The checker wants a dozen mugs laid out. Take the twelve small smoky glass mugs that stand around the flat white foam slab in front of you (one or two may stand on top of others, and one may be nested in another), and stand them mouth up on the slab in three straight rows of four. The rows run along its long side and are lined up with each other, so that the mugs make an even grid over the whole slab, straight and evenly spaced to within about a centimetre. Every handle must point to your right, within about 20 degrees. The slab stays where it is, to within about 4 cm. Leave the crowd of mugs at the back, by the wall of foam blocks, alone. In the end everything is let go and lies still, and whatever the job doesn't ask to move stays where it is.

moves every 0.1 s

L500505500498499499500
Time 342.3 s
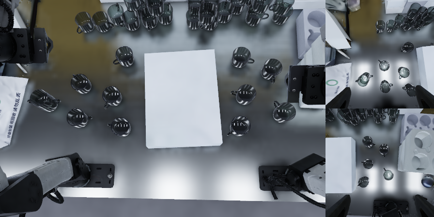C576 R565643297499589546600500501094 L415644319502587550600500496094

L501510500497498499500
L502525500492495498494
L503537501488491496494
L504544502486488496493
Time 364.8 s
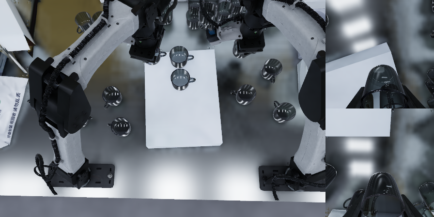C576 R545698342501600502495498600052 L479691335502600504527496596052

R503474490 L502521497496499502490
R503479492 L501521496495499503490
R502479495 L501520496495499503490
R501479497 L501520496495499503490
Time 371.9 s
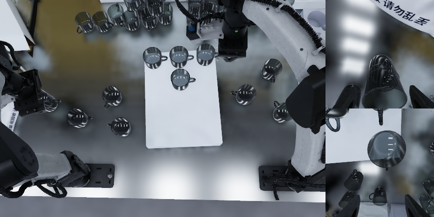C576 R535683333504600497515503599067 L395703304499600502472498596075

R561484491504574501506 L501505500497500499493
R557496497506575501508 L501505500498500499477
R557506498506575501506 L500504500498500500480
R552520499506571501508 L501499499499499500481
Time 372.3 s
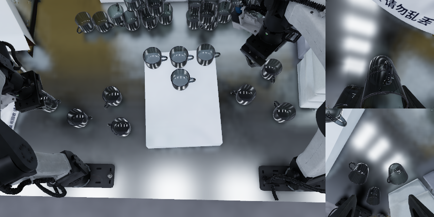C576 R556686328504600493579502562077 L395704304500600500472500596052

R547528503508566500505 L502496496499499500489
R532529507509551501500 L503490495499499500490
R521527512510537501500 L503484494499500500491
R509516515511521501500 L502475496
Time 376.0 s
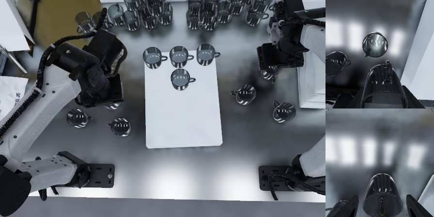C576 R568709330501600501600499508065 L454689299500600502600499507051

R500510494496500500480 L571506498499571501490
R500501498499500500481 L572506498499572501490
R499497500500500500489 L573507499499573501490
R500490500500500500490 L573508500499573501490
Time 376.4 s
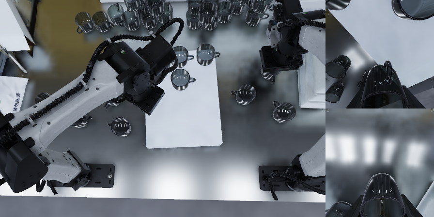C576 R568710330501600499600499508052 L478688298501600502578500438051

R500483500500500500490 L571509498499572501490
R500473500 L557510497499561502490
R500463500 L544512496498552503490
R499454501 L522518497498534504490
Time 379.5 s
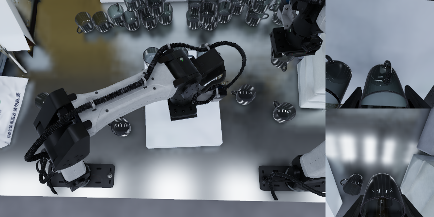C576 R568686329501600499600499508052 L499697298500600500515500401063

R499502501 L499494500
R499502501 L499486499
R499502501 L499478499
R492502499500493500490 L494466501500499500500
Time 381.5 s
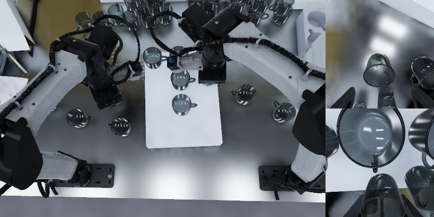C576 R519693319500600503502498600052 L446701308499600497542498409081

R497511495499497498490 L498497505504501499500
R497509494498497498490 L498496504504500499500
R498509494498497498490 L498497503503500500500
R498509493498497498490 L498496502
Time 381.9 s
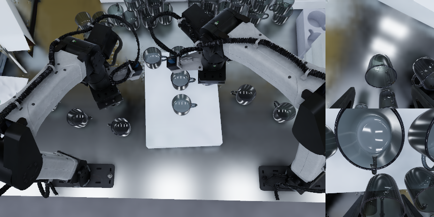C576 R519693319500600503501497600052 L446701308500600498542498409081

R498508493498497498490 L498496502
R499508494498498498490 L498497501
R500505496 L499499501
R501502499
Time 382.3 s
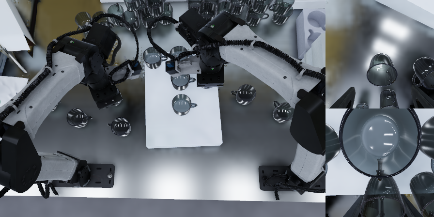C576 R518695317501600501499499600052 L446700309500600500542500409081

R500500500
hold
hold
R500500500500500500514 L499506500
R500500500500500500511 L499512500
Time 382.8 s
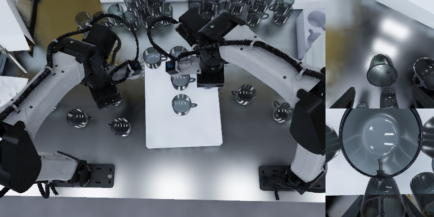C576 R518696317501600501499499600058 L446701309500600500542500409081

R500497500500500500507 L499522500
R500493500 L500529502
R500485500 L501529504
R500476500 L501526506
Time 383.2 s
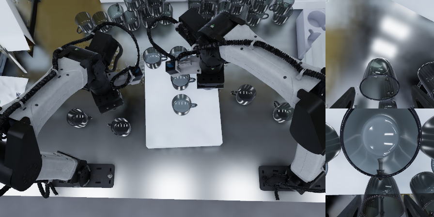C576 R518694317501600501499499600062 L445708308500600500542500409081

R509463496500501500500 L501517506
R519456491500502499500 L501510505
R542462480499506499500 L501507503500500500495
R561462474500509500500 L500507502499500500495
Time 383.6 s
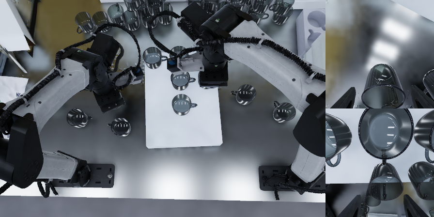C576 R522687315502600501501499600062 L446710309501600502542501409079

R579469467501512500505 L499506500498500501489
R586479465500513500505 L499505500498500501492
R584493464500513500508 L499505499498500501477
R582502465500512500506 L499503500499500500480
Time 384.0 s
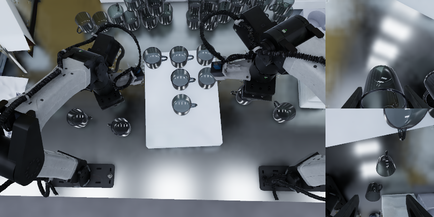C576 R549683305502600500516500599070 L446711309501600500542500409056

R576517467500510500508 L500498500500500500481
R570529470502509500505 L500494500500500500489
R551536480503505501508 L500484500500500500490
R535535490505502501506 L500475500500500500490
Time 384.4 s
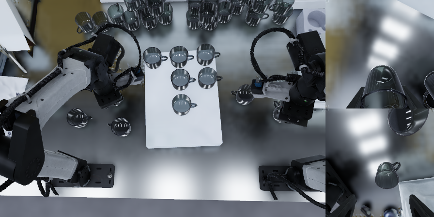C576 R571694293503600495529504595080 L446711309500600500542500409052

R517524503507499501500 L500459500
R508516508507498501500 L500447500
R503505510508499501500 L499448498
R503500508506500501500 L497454494
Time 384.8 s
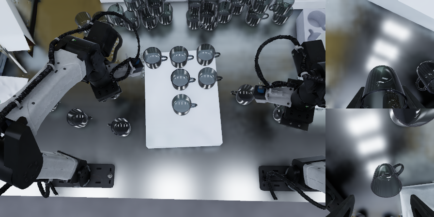C576 R574700294502600497527502596081 L447700311501600502542501409052

R503498504505501500500 L496470490
R503497502504502500500 L496480490
R503497501503502500500 L497485492
R503497501503502500500 L499485496
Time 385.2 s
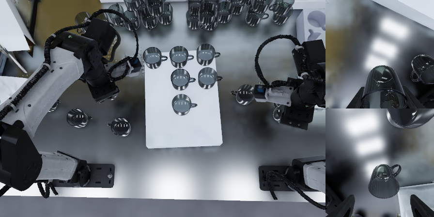C576 R574700295502600499527500596081 L446697309500600499542499409052

R503497500 L499485497
R502498500 L500485498
L500487499
L500491500
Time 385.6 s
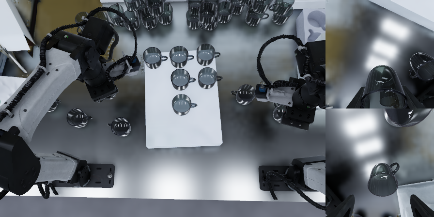C576 R574700295501600501528498596081 L446694309501600500542500409052

L500497499
hold
hold
hold
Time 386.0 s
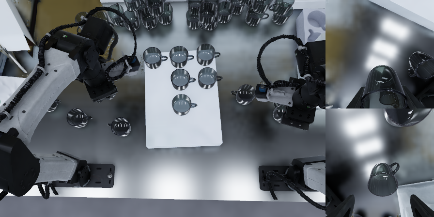C576 R574700295501600501528498596081 L445693309500600500542500409051

hold
R502504500499501500500 L502496501500495500490
R504508500499503500500 L505492501500491500490
R504515500 L511487502500479500490
R502521500 L516485502500468500490
R500524502 L522491501498455500490
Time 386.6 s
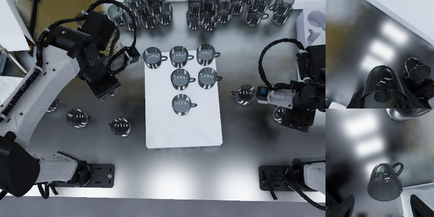C576 R575704294501600500530499595081 L449688310502600503558502419051

R499525504 L525499501497445500490
R499520506 L527506501495438500490
R499515506 L528508502495434500490
R499508506 L529507503496431500490
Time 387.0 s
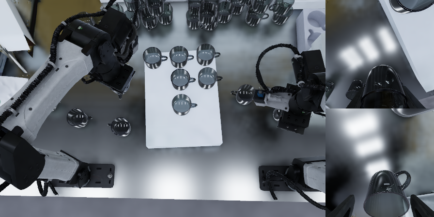C576 R575710294501600501530499595081 L457687311501600502592500461051

R499505504 L529506504497430500490
R499503502500500500494 L530507503497430500490
R500504501499500500494 L530507503497430500490
R500503500499500500490 L529508503497430500490
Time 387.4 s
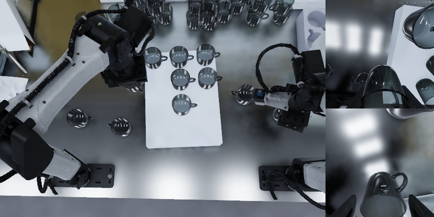C576 R575710295501600502530498595075 L467686312502600503597498524051

R500503500499500500493 L529508503497431500490
R500502499499500500477 L526509503497437500490
R500502499499500500480 L523510502496444501490
R500498499499500500481 L517515501496457501490
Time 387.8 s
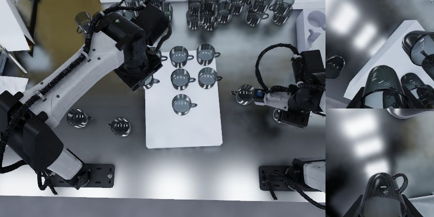C576 R575710295501600502530498595052 L475686314502600503569497573051

R500494499499500500489 L513519501496469502490
R500484500499500500490 L511524501497481502490
R500475499499500500490 L511527503498489501490
R500460500 L512528505499494501490
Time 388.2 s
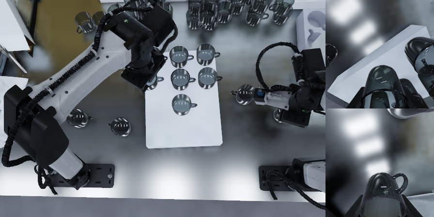C576 R575708295501600500530499595051 L477689314501600502554498584051

R500449500 L511529504498496501490
R500451497 L509528502498498502490
R500458493 L507526500497498502490
R500474489 L505522499497499502490
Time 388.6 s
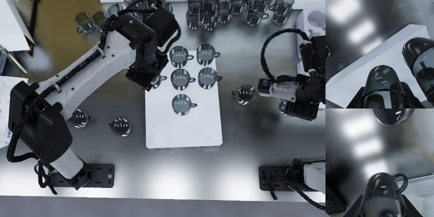C576 R575696297501600502530498595051 L479692316502600502552497585051

R500483490 L504520498497499502490
R500487493 L503519498497499502490
R500487496 L503518497497499502490
R500487498 L503518497497499502490
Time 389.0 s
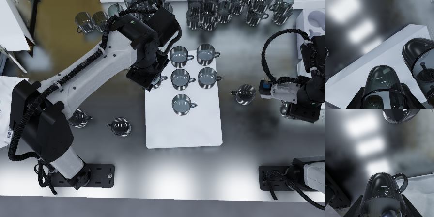C576 R575695295502600499530500595051 L479693316501600502552498586051

R500490500 L502516497498499502490
R500494499 L502510498
R500498499 L501503500
hold
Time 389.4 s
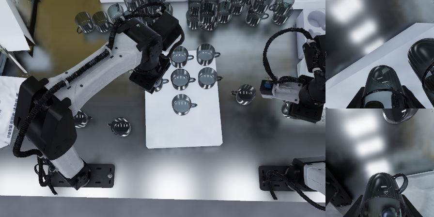C576 R575693294502600500530500595051 L480697315500600500551500586051

hold
R499499502
hold
hold
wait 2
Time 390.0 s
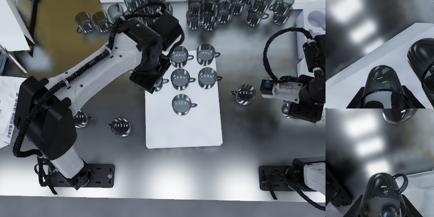C576 R575693294501600500530499595051 L480697315500600501551500586051

R500498501 L499500500500500500514
R500495501 L499500500500500500511
R500487500 L499498500500500500508
R500481499 L499496500
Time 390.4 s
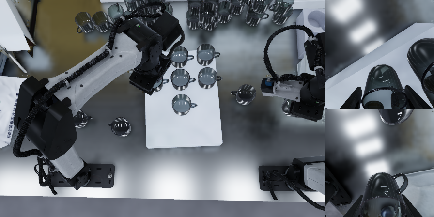C576 R575690295501600502530498595051 L480697315500600501551500586063

R495477498499505500490 L499491500
R491476496498510500490 L500486500
R478484495497526500490 L499478499
R465493495496540500490 L499471498
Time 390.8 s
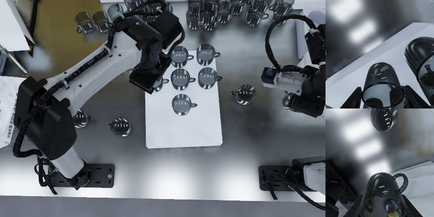C576 R571682296501600504542496590051 L481694316500600501551499586063

R453501496495557500490 L492468491499502500500
R447504499495570500490 L486466483499503501500
R444505503496578500490 L475471470499506501505
R442504505498584500490 L468472461501509499505
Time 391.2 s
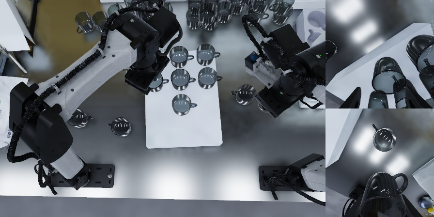C576 R555681295501600500583499556051 L477689312500600500552500585065

R438504507499588500490 L459481451500511500508
R433504508500591500490 L455491447500513500505
R430508509500592500490 L457504449499513501508
R428511510501594500490 L459513451500514500506
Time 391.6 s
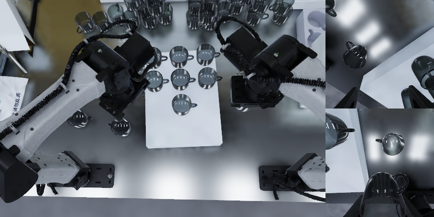C576 R538681296501600499599499490051 L463688295499600499561501580075

R435520509501584500490 L468521461501512499508
R442527507500575500490 L476527470502511498506
R458533506500554501490 L488525485503509497500
R472535505501535501490 L496522495504507496500
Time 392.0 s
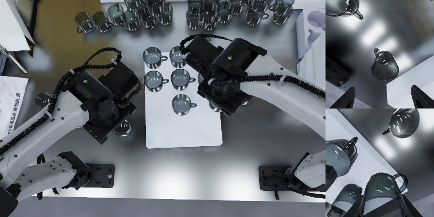C576 R523687298500600498575499433051 L454697283496600496567505574082

R481531505501520501490 L503513502505505496500
R486532501499510500490 L505508505505503496500
R489530499498505498490 L505501505505503496500
R492526498498502498490 L504499504504503497500
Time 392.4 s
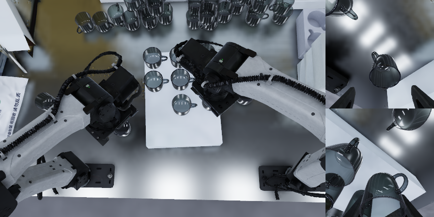C576 R519691299498600500565502424051 L454701284498600498568503573082

R495521497 L503498502503502497500
R497519496498499498490 L502498502503502498500
R499518495498499497490 L501497501502502498500
R500518495497499497490 L501497501502502498500
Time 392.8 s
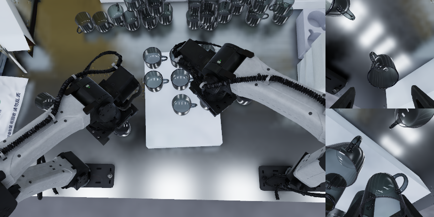C576 R518692300497600501564503423051 L455701284499600499568502573082

R500517495497499497490 L501498500502502498500
R500517495497499497490
R500515495498499497490
R499509497
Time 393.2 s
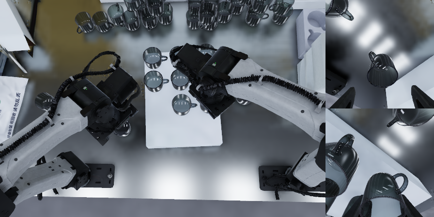C576 R518696298499600499565499424051 L455700284500600501569500572082

R499503499
hold
hold
hold
hold
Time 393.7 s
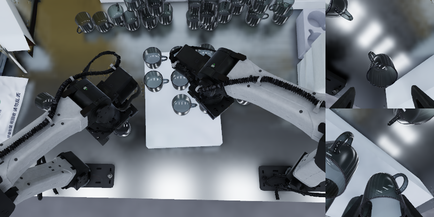C576 R518696298499600499565500424051 L455700284500600501569499572082

R501500500500500500514 L500503500
R501500500500500500511 L500507500
R501499500500500500508 L500515500
R501497500 L501520501
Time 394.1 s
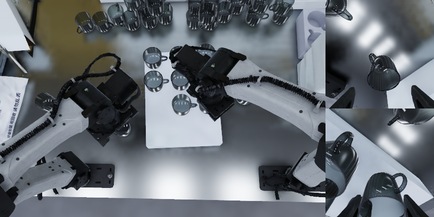C576 R518696298499600499565500424062 L454703284500600500569500572082

R501492500 L502523502
R501487500 L503524503
R501479500 L503520504
R501471500 L503515504
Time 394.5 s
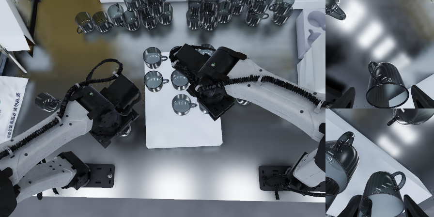C576 R517694298499600499565500424062 L454710283500600500569500572082

R503466500 L504508504
R508465499499501499500 L502505503
R519471502499505499505 L501504501499499501494
R529477506499509499505 L500504500498499501494
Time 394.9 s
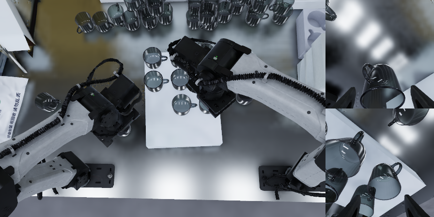C576 R518688299499600499564499423065 L455710284501600502569498572078

R544485511499514499508 L499504499498499501490
R555488515500519500505 L499504499498499501493
R561499514500520500508 L499503499499499501477
R560508514500520500506 L500502499499499501480
